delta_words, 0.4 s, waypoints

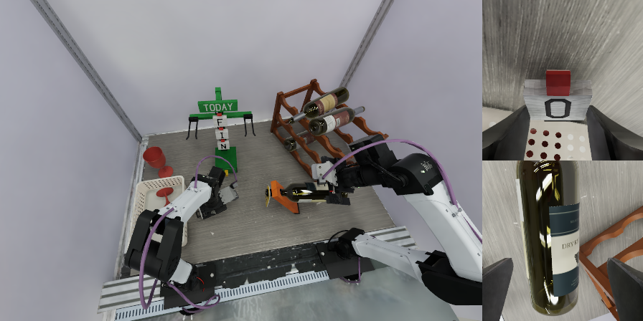R 278 561 263, -51 82 24, 2 -26 96, 87. L -161 786 247, -7 100 4, 43 6 -90, 50. Camera 824, 0 84 54, 100 1 0

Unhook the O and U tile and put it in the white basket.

R right 0 open 1 L left 5 down 20 near 13 tipnear 4 tipleft 1 close 11
